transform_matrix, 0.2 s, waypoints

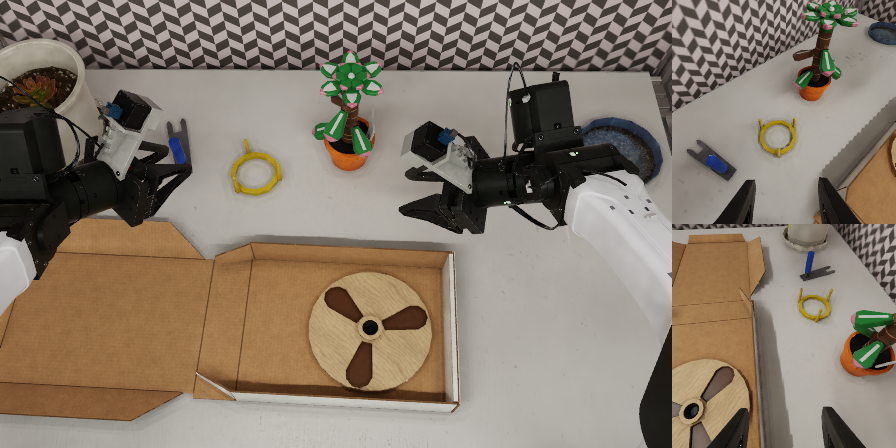R 396 -98 173, 20 80 -56, 98 -21 5, 48. L 426 210 191, 63 -60 -49, -68 -73 2, 43. Camera -1 -5 851, 46 1 -89, 1 -100 0
right matrix: 0.081 0.976 0.202 0.396 0.557 -0.212 0.803 -0.098 0.826 0.047 -0.561 0.173; gripper: 0.048
left matrix: 0.369 -0.682 0.631 0.426 -0.320 -0.731 -0.603 0.210 0.873 0.021 -0.488 0.191; gripper: 0.043

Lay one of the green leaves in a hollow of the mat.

right matrix: 0.087 0.969 0.231 0.433 0.418 -0.246 0.875 -0.101 0.904 0.021 -0.426 0.161; gripper: 0.047
left matrix: 0.360 -0.690 0.628 0.424 -0.325 -0.723 -0.609 0.209 0.875 0.015 -0.484 0.193
